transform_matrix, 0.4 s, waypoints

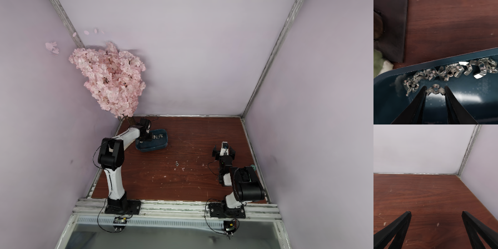R 363 -318 111, 97 -13 -22, -12 -99 7, 93. L 471 259 42, 34 8 -94, 2 -100 -8, 34. Camera -101 -86 930, 63 3 -77, 3 -100 -1
right matrix: 0.232 -0.119 0.965 0.363 0.045 -0.990 -0.133 -0.318 0.972 0.074 -0.224 0.111; gripper: 0.093
left matrix: 0.939 0.024 0.344 0.471 -0.006 -0.996 0.084 0.259 0.345 -0.081 -0.935 0.042; gripper: 0.034

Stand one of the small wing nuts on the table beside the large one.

right matrix: 0.231 -0.119 0.966 0.363 0.045 -0.990 -0.133 -0.318 0.972 0.074 -0.223 0.111
left matrix: 0.887 -0.085 0.454 0.446 -0.101 -0.995 0.012 0.238 0.451 -0.057 -0.891 0.108; gripper: 0.000
